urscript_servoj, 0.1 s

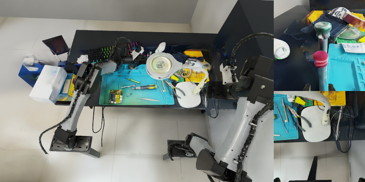R joints -22 63 91 -92 -9 -19, 190 -358 299, 46 -1 -89, -2 -100 0, 93. L joints -24 151 111 20 51 17, 536 -71 59, 22 -95 -23, -98 -22 -1, 23. Camera -118 -35 849, 47 1 -88, 4 -100 1
servoj([-0.3868, 1.1019, 1.5869, -1.6038, -0.1618, -0.3305]) # right
rq_move(0) # right
servoj([-0.4202, 2.6382, 1.9328, 0.3423, 0.8988, 0.3031]) # left
rq_move(192) # left

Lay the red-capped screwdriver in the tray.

servoj([-0.4283, 2.6444, 1.9345, 0.3277, 0.8768, 0.3108]) # left
rq_move(207) # left
